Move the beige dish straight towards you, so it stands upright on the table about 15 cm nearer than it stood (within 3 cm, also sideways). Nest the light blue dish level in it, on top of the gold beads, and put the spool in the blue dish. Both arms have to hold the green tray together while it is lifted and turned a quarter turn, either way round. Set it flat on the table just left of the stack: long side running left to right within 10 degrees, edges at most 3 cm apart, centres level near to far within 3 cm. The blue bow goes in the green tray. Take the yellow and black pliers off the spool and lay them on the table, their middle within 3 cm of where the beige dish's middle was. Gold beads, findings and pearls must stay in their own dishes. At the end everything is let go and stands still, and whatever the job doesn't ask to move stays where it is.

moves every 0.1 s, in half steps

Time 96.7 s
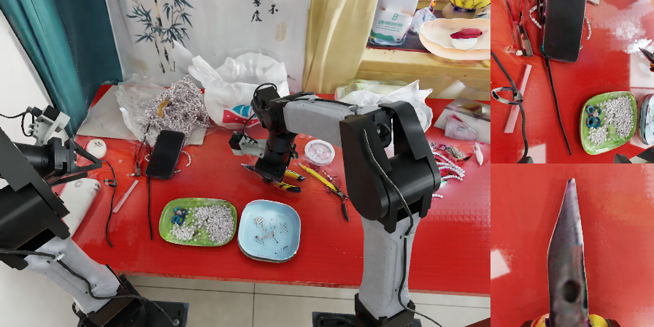C553 R515667364491599511542494591043 L420634347559572536579439494052

R498530481
R497532479
R497530479
R498522481
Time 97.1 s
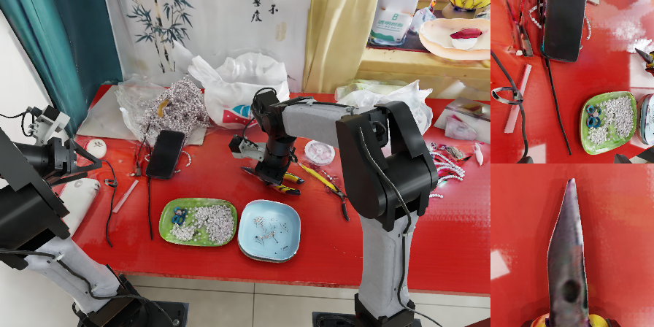C553 R515670364491599511542494591043 L420634347559572536579439494052

R498516481
R498512481
R499512478
R499512478496502495490
R501514478496502495490
R499512478496502495490
R501512478496502495490
R501512478496502495490
R501512478496502495490
R501512478496502495490
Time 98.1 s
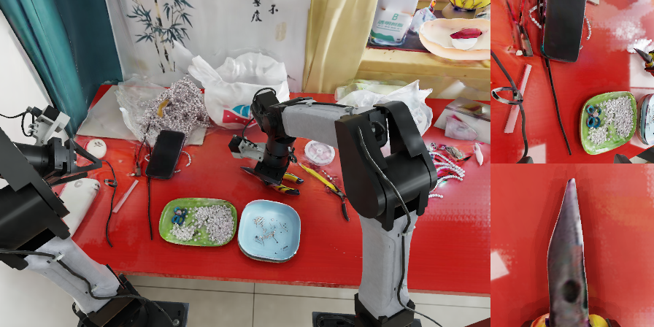C553 R514670365491599511542494591043 L420634347559572536579439494052

R501512478496502495490
R500510482
R502506486
R503506488
